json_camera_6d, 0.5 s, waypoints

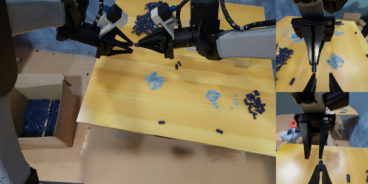R 14 -146 581, -98 8 18, 2 -86 50, 7. L -27 -134 576, 92 22 32, -5 88 -48, 24. Camera 557, -1 -44 -90
{"right": {"position": [0.014, -0.146, 0.581], "rotation": [-0.198, -0.496, -0.845, 0.021, -0.864, 0.502], "gripper": 0.007}, "left": {"position": [-0.027, -0.134, 0.576], "rotation": [0.385, -0.424, -0.820, -0.048, 0.878, -0.476], "gripper": 0.024}}

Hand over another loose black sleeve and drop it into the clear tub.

{"right": {"position": [0.075, -0.177, 0.578], "rotation": [-0.356, -0.509, -0.784, 0.163, -0.860, 0.484], "gripper": 0.000}, "left": {"position": [-0.007, -0.063, 0.542], "rotation": [0.468, -0.441, -0.766, -0.013, 0.863, -0.504], "gripper": 0.025}}
